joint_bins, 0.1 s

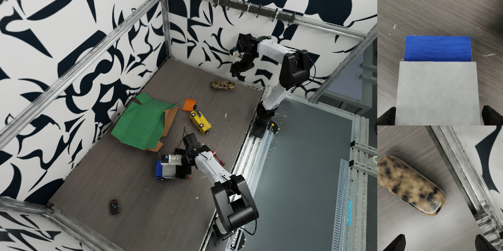R joints -42 83 64 -57 -3 -11, 231 -495 130, 23 -12 -97, -50 -87 -1, 74. L joints -41 94 54 -34 -33 -64, 307 163 69, 53 26 -81, 48 -88 3, 93. Camera 127 384 944, 22 -45 -87, -90 -44 0

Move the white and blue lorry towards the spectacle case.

128 128 128 128 128 128 205 128 128 128 128 128 127 164
